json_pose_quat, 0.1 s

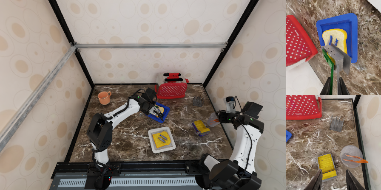R 257 -418 242, 71 -1 -71, -1 -100 0, 38. L 350 -2 164, 39 -34 -85, -65 55 -52, 14. Camera -121 66 879, 64 -1 -77, -1 -100 0
{"right": {"position": [0.257, -0.418, 0.242], "rotation": [0.001, 0.924, -0.007, 0.383], "gripper": 0.038}, "left": {"position": [0.350, -0.002, 0.164], "rotation": [0.110, -0.404, 0.874, -0.247], "gripper": 0.014}}

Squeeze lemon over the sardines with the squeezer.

{"right": {"position": [0.257, -0.418, 0.241], "rotation": [0.001, 0.923, -0.007, 0.384], "gripper": 0.040}, "left": {"position": [0.351, 0.000, 0.163], "rotation": [0.110, -0.409, 0.872, -0.245], "gripper": 0.008}}
